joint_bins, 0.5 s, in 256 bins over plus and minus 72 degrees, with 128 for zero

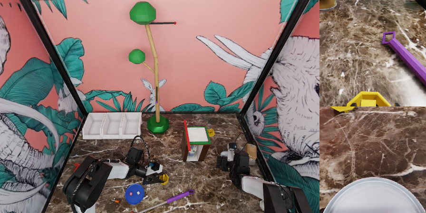R joints -7 89 28 19 -1 -1, 368 -345 41, 75 -8 -66, -10 -100 1, 91. L joints -25 112 48 6 63 53, 262 14 48, -16 -91 -38, -99 16 2, 32. Camera -48 15 882, 70 1 -71, 0 -100 -1

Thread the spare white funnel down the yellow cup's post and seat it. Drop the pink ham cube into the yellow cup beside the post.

126 92 135 70 130 134 255 140 107 126 73 110 151 91
